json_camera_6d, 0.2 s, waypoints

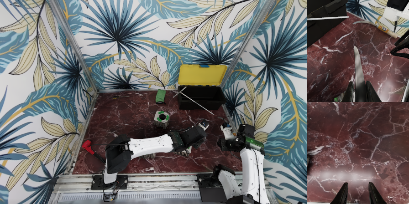R 406 247 761, -5 25 97, 100 -1 5, 32. L 257 185 728, 63 -1 77, 62 60 -50, 17. Camera 880, 1 -62 -78
{"right": {"position": [0.406, 0.247, 0.761], "rotation": [-0.019, -0.967, 0.253, 0.999, -0.006, 0.052], "gripper": 0.032}, "left": {"position": [0.257, 0.185, 0.728], "rotation": [0.462, -0.800, -0.383, 0.622, 0.600, -0.503], "gripper": 0.017}}

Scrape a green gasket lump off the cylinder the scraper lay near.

{"right": {"position": [0.379, 0.239, 0.756], "rotation": [-0.117, -0.953, 0.280, 0.990, -0.090, 0.110], "gripper": 0.032}, "left": {"position": [0.229, 0.168, 0.695], "rotation": [0.401, -0.809, -0.431, 0.620, 0.586, -0.522], "gripper": 0.000}}
